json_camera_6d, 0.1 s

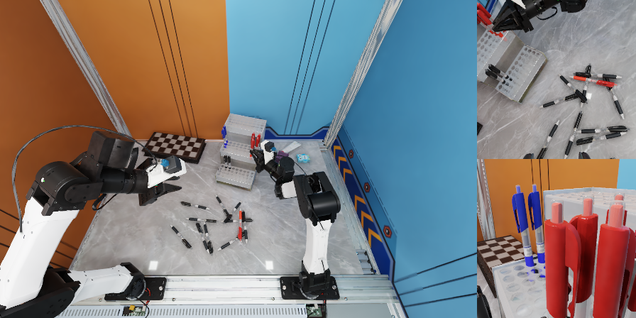R 65 -33 935, -68 -61 41, 73 -50 46, 10. L -170 66 564, 63 14 77, 26 89 -37, 28. Camera 878, 0 -65 -76
{"right": {"position": [0.065, -0.033, 0.935], "rotation": [0.077, -0.613, -0.786, 0.728, -0.504, 0.464], "gripper": 0.010}, "left": {"position": [-0.170, 0.066, 0.564], "rotation": [0.735, -0.431, -0.523, 0.258, 0.891, -0.373], "gripper": 0.028}}

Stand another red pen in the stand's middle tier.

{"right": {"position": [0.065, -0.032, 0.937], "rotation": [0.076, -0.620, -0.781, 0.729, -0.499, 0.467], "gripper": 0.000}, "left": {"position": [-0.170, 0.066, 0.565], "rotation": [0.735, -0.433, -0.522, 0.259, 0.891, -0.374], "gripper": 0.028}}
